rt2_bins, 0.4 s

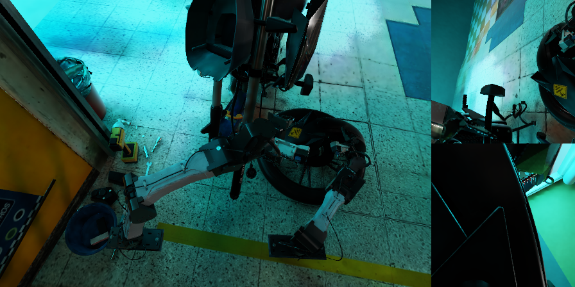R 545 -588 272, 87 42 26, -3 -47 88, 52. L 269 -204 676, 56 -76 -33, -50 1 -87, 92. Camera -105 -13 1268, 49 3 -87, 5 -100 -1

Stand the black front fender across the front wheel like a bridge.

0 128 128 128 127 128 129 118 128 128 128 128 128 128 0
